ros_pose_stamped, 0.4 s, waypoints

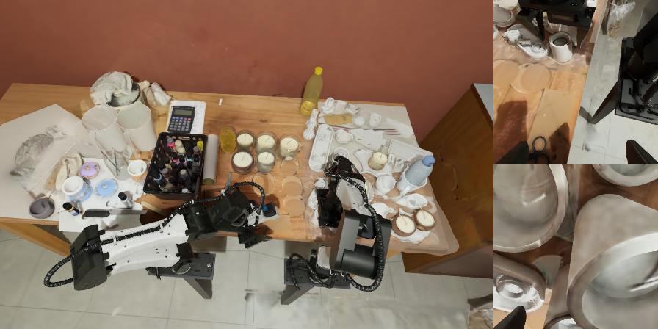R 188 -244 48, 0 6 -100, -100 1 0, 86. L 101 -41 145, 18 -76 -62, -97 -24 0, 79. Camera -191 6 968, 52 2 -85, 6 -100 1
right_pose: {position: {x: 0.1879, y: -0.2438, z: 0.0478}, orientation: {x: -0.703, y: 0.710, z: 0.024, w: 0.022}}
right_gripper: {position: 0.0858}
left_pose: {position: {x: 0.1011, y: -0.0414, z: 0.1451}, orientation: {x: 0.708, y: -0.555, z: 0.342, w: 0.271}}
left_gripper: {position: 0.0791}

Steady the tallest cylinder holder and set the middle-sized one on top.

right_pose: {position: {x: 0.1865, y: -0.2407, z: 0.0431}, orientation: {x: -0.702, y: 0.711, z: 0.035, w: 0.020}}
right_gripper: {position: 0.0861}
left_gripper: {position: 0.0786}
